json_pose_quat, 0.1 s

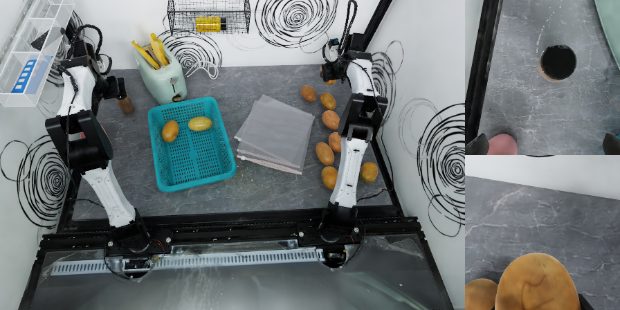R 623 -419 102, 61 6 -79, 15 -99 4, 54. L 479 423 168, 41 9 -91, 20 -98 0, 91. Camera -198 27 901, 49 -3 -87, -5 -100 1
{"right": {"position": [0.623, -0.419, 0.102], "rotation": [0.004, -0.942, -0.077, -0.326], "gripper": 0.054}, "left": {"position": [0.479, 0.423, 0.168], "rotation": [0.022, -0.971, -0.100, -0.214], "gripper": 0.091}}

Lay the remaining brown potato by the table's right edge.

{"right": {"position": [0.641, -0.427, 0.080], "rotation": [0.010, -0.930, -0.089, -0.356], "gripper": 0.018}, "left": {"position": [0.479, 0.422, 0.168], "rotation": [0.021, -0.972, -0.100, -0.214]}}
